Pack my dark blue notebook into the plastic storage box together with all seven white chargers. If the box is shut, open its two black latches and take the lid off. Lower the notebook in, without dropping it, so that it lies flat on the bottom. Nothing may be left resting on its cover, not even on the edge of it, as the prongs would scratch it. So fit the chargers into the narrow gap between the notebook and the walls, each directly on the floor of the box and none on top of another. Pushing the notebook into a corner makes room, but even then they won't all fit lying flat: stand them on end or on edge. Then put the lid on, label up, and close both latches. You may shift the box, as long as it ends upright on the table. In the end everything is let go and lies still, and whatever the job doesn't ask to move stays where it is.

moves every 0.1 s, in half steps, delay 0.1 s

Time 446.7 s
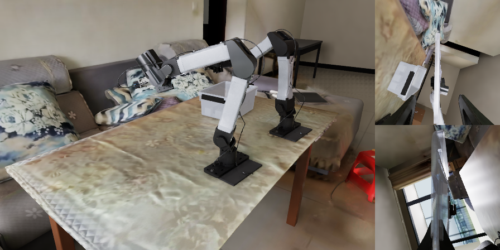C523 R521572613407503464516593466008 L477572546506520598473406521063

R499508502 L506494502
L504494501
L504496501
L503496500
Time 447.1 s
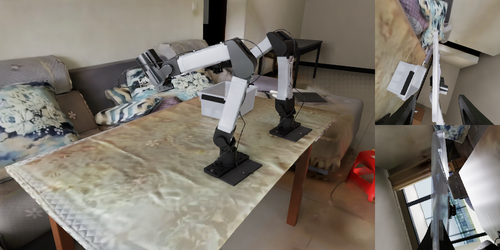C523 R520573614407503464516592465008 L478571546507520598473406521063

L503496500
L503496500
L503496500
L503496500
L503496500
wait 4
L499506507500502497500
L501512514501504496500
L504524529504506493500
L506540539506510487500
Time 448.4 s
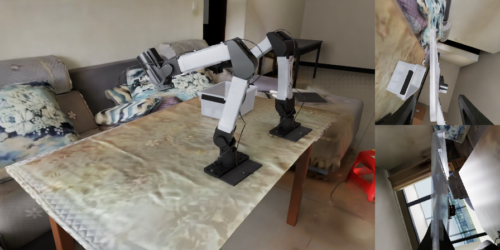C523 R520573613407503464516592465008 L478569548508517598478404518063

L508550543504512477500
L505550544499512473500
L505536541498512477500
L503524539500512482500
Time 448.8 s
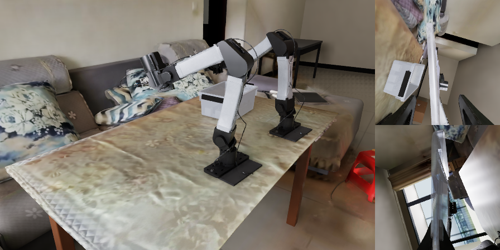C523 R520573613407503464516592465008 L480573555517513598476404516063

L503518539499512486500
L502516541500512487500
L497508529499508492500
L494504526501506493500
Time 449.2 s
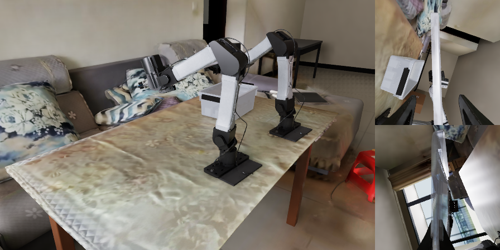C523 R520573613407503464516592465008 L482575561524511596473405517063

L494502526501506496500
L494504526500506494500
L493506523500506494500
L492504522501506496500
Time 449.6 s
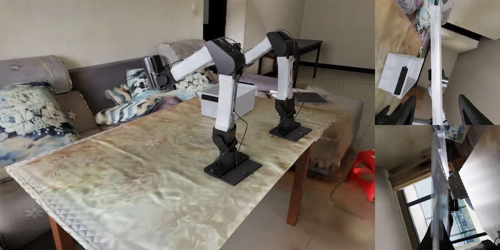C523 R520573613407503464516592465008 L483575564528510596472406518063

L493504520501504496500
L493504518
L491504516498502496500
L492508512
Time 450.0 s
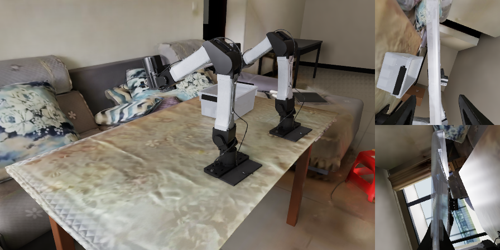C523 R520573613407503464516592465008 L484575566530508595472406517063

L494510508
L493510505
L493510505
L493510505
L493510505
L493510505
L493510505
L493510505
L493508505
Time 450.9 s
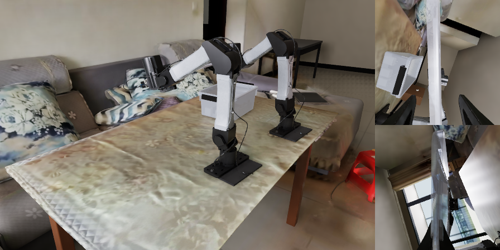C523 R520573613407503464516592465008 L484576566531508595471406518063

L495504503
L496500502
L496498502
L496498502
L496498502
L496498502
L496498502
L496498502
hold
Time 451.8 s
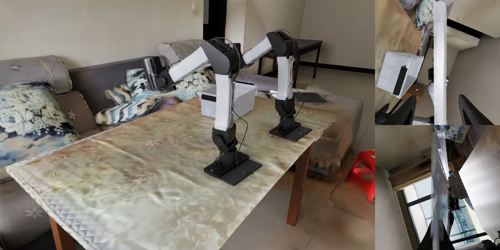C523 R520573613407503464516592465008 L484577567531509595471406518063

hold
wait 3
L500500500500500500491
L500500500500500500491
L500500500500500500482
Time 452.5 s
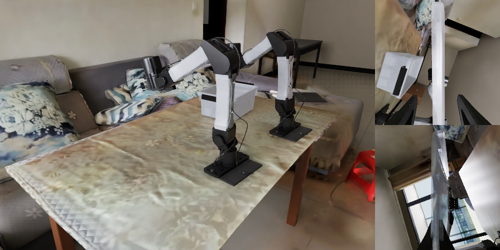C523 R520573613407503464516592465008 L484576567531509595471406518055

L500500500500500500482
L500500500500500500482
L500500500500500500482
L500500500500500500482
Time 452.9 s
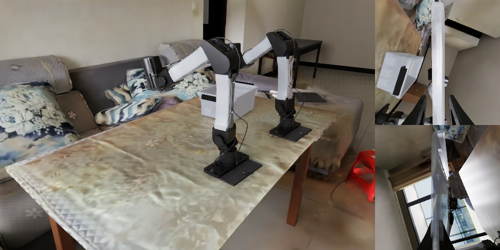C523 R520573613407503464516592465008 L484576567531509595471406518026

L500500500500500500483
L500500500500500500486
L500500500501500498490
L500500500500500500491
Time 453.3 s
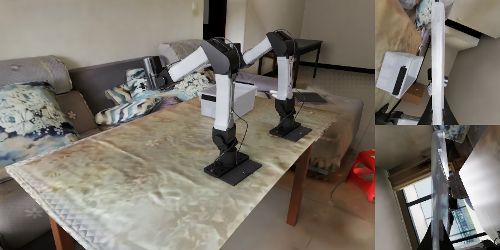C523 R520573614407503464516592465008 L483576567531509595470406518010

L501502498500500500491
L501500498502500501495
L501502498502500501495
L501502498500500500495
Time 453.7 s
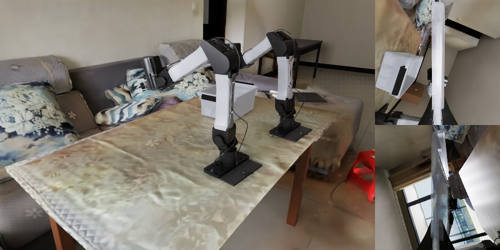C523 R520573614407503464516592465008 L483576567531508595470406518009

hold
hold
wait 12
R500498500502500501540
R500498500502500501540
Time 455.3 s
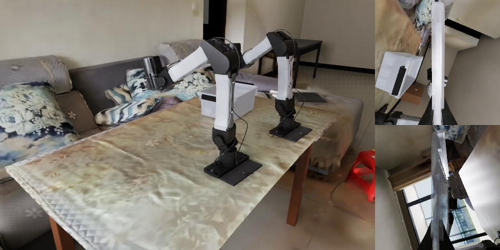C523 R520573614407503464516592465022 L483576567531508595470406518009

R499498502500500500537
R499500502500500500513
R499500502500500500506
hold
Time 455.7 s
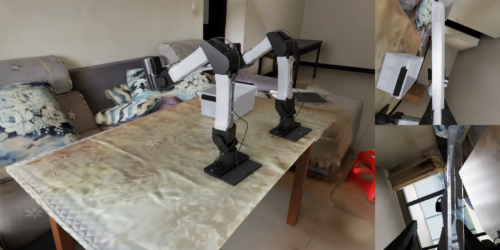C523 R521573613407503463516592466058 L483577567531509595471406518009

hold
hold
hold
hold
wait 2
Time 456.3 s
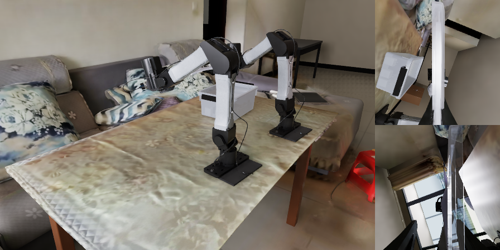C523 R521573613407503463516592466058 L483577567531509595470406518009

hold
hold
R506498505
R512498508
R526498512
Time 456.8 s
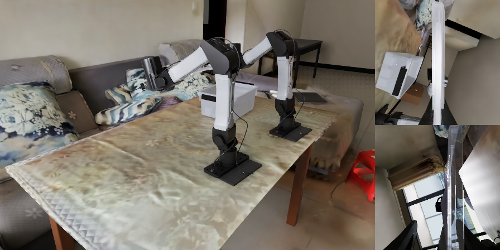C523 R521573614407503464516592465058 L483577567531509595470406518009

R541498514
R551498514
R556496508
R557488504506496502500
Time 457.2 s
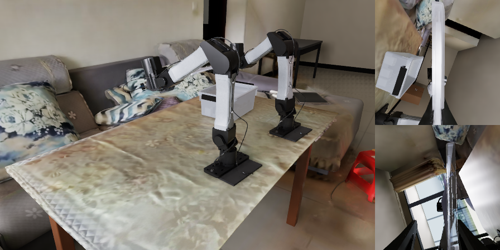C523 R527574619406503466517591463058 L483577567531508595470406518009

R557478501507496504500
R556454521515506505500
R553436543519514503500
R547434562529520503500
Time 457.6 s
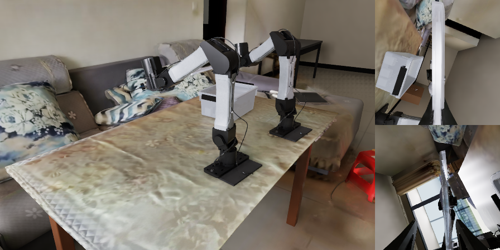C523 R535574625405506470519588456058 L484577567531508595470406518009

R544440566537522503500
R542458568537524500500
R528468550534520500500
R533482554532520496500
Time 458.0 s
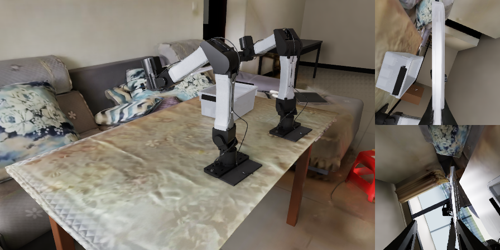C523 R542568636402510482516591462058 L484577567531508595470406518009

R542494559526522491500
R551498573528526489500
R537500558528520492500
R541508553525518490491
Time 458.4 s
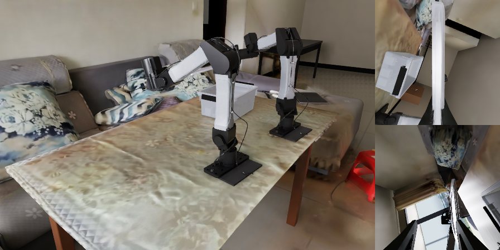C523 R550568645401516494517593466058 L484577567531508595470406518009

R550512553521518484491
R560514562523522483482
R547508550526516485482
R550510543524514484482
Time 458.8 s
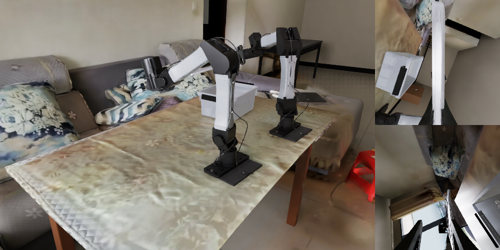C523 R558571653403523505521592468035 L484577567531508595470406518009

R560516541520514480482
R572520545521514478482
R557514538523512483486
R558516531523508480489
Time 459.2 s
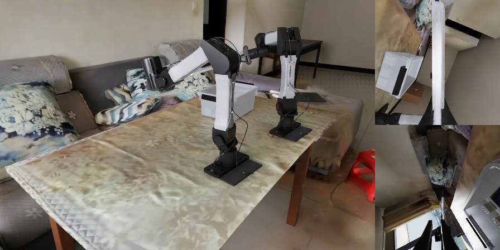C523 R568574659406532514527591469008 L484577567531508595470406518009

R566518522517508477493
R576522525518508476500
R561516524520506480500
R562518516517502477500
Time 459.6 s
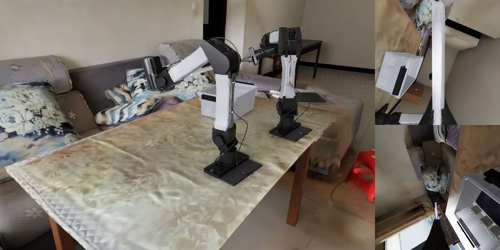C523 R579578662411541520534589469000 L484577567531508595470406518009

R567520507512500476500
R579524507514500475500
R563520509517500480500
R562522501515496479500
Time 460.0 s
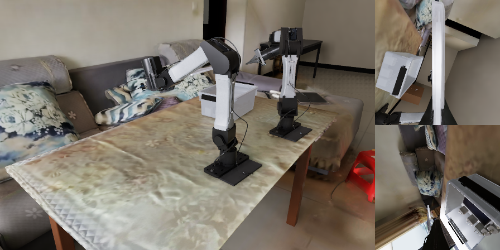C523 R591581662416549522541585468000 L484577567531508595470406518009

R566524491511494478500
R576528488509494477500
R579532488509494477500
R567532486510492479500
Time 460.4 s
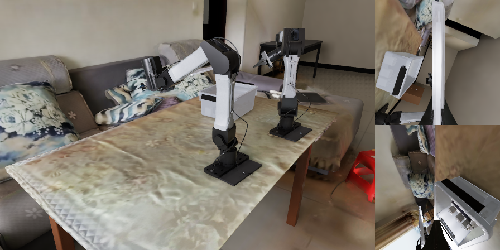C523 R601586659420557521549581467000 L484577567531508595470406518009

R549526486509490484500
R534526487508490488500
R525526490505490491500
R519526487502492494500
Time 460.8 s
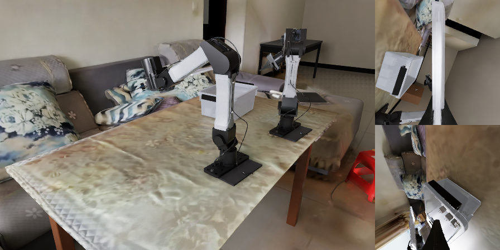C523 R608590658424561520555578470000 L484577567531508595470406518009

R515526486500494494500
R510522485498496496500
R506526484497496497500
R506528484
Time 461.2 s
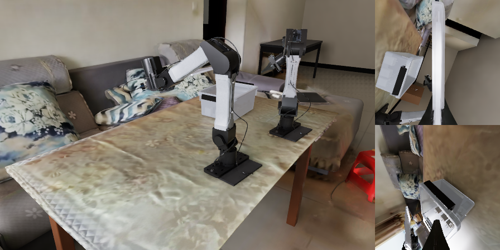C523 R610592657425563519557577472000 L484577567531508595470406518009

R506528484
R505518488
R503508490
R502506491
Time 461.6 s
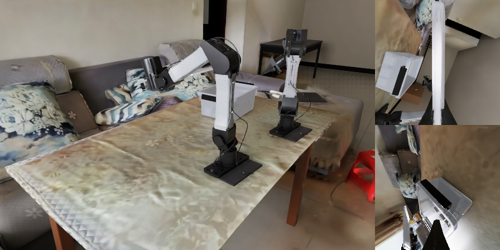C523 R610594656424563518557577471000 L484577567531508595470406518009

R502506491
R501506493
R502506491
R501506493
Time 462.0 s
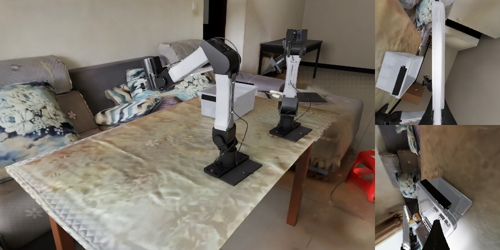C523 R611594656425563518557577472000 L484577567531508595470406518009

R501506493
R501506493
R499506492
R501506493
R500506494
R500504494
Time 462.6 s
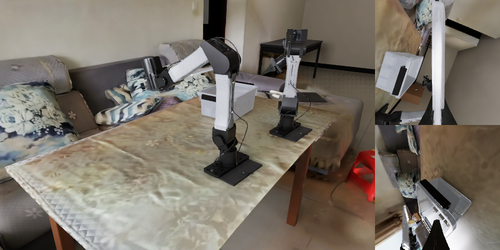C523 R611594656425563518558577472000 L484577567531508595470406518009

R500504494
R500504494
R500504494
R500504494
R500504494
R498502496
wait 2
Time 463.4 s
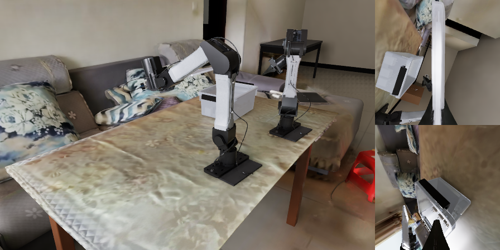C523 R611595655425563518558577472000 L484577567531508595470406518009

hold
L508488509500500503492
L514476517500500506492
L530466539501500511492
L541460556501500517492
L537466558501498517492
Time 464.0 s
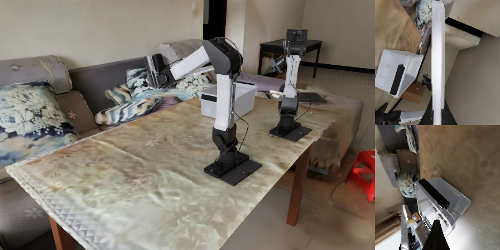C523 R611595655425563518557577471000 L489573572534510594473406520009

L536476560500494518492
L535484561499492517492
L534486558499492517492
L539486557503492518492
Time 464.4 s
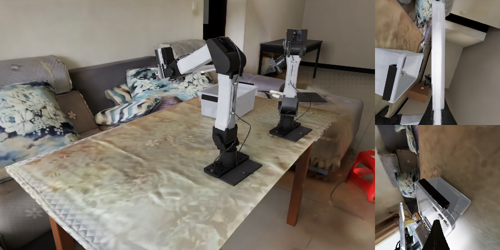C523 R611595655425563518557577471000 L498571581535513593480404521009

L543484558504490520492
L541486553503490518492
L545484552504490520492
L545480552506490521492
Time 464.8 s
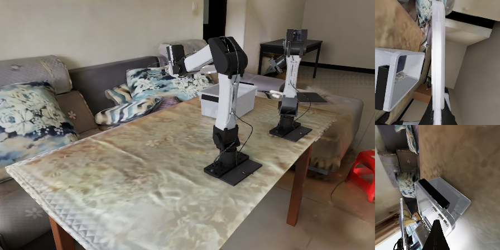C523 R611595655425563518557577471000 L509571589535516592487403522009

L543480548507490519492
L549480544508490518492
L552480544508490518492
L547482540508490518492
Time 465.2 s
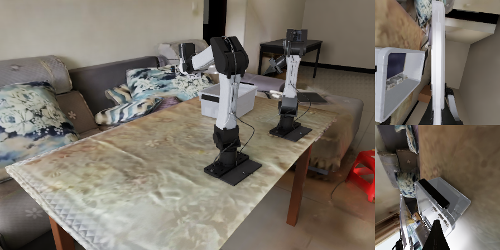C523 R611595655425563518557577471000 L520571596534518592494403522009

L551484536508490518492
L554486535511488518492
L551488533510488516492
L553502527507488514492
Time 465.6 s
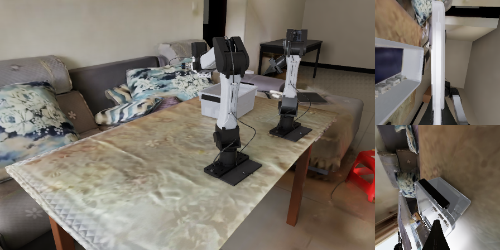C523 R611595655425563518557577471000 L533570600534518592502402518009

L553516524504488514492
L547520522504488514492
L538538517501488511492
L528550516499488510492
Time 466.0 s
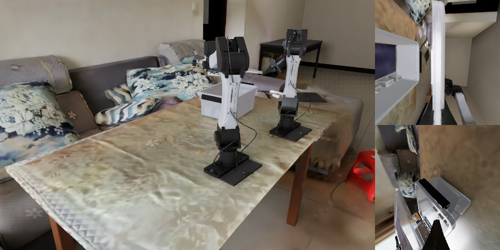C523 R611594655425563518558577472000 L545569603534516593508401514009

L512550513496488507492
L502558513493488505492
L495566515495490503492
L494564513493490502492
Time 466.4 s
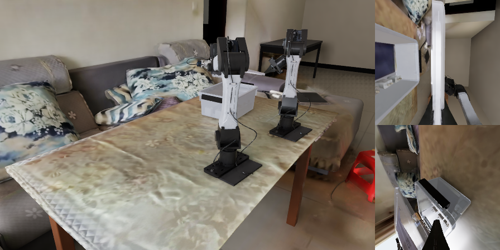C523 R611594655425563518558577472000 L548571603532514594510401511009

L495568512490492502492
L495562512492494501492
L495558512493494502492
L495556509493494502492
